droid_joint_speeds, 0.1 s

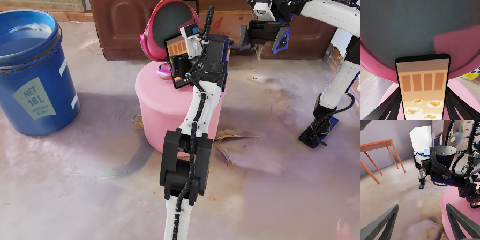R joints 21 86 97 -70 -81 -46, 204 -143 402, -28 95 -13, 94 25 -21, 93. L joints -59 116 113 -15 -49 -11, 394 -16 343, 97 -15 -21, -17 -98 -6, 74. Camera -153 517 865, 49 -48 -73, -70 -71 0

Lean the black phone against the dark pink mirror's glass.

[0.00, 0.00, 0.00, 0.00, 0.00, 0.00, 0.00, 0.00, 0.01, 0.01, 0.00, 0.00, 0.00, 0.65]
